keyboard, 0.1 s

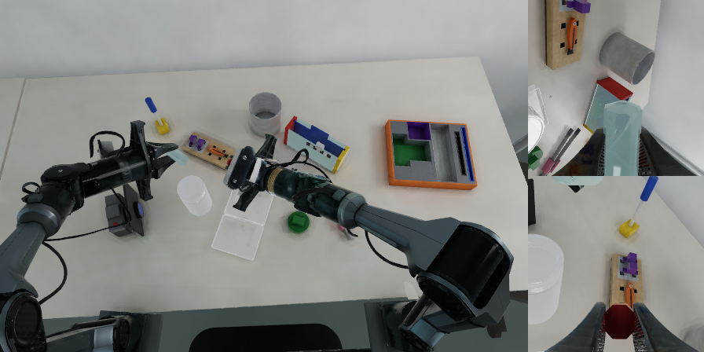R -70 687 318, -68 53 51, 41 -30 86, 20. L -203 663 334, 62 54 57, 9 -77 63, 22. Camera 860, -1 92 39, 100 1 0

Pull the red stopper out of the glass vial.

R> d6 f6 w3 k3 e3 x20 L> x22
